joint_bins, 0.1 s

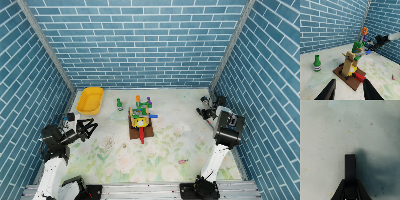R joints -23 123 83 -23 -27 -39, 480 -429 28, 54 25 -80, 38 -92 -4, 18. L joints 20 50 26 14 68 -5, 274 237 256, 66 -75 -6, -72 -65 24, 45. Camera -126 -45 914, 64 -1 -77, -2 -100 0

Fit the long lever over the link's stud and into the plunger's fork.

130 123 127 124 125 132 0 126 128 129 128 128 119 125
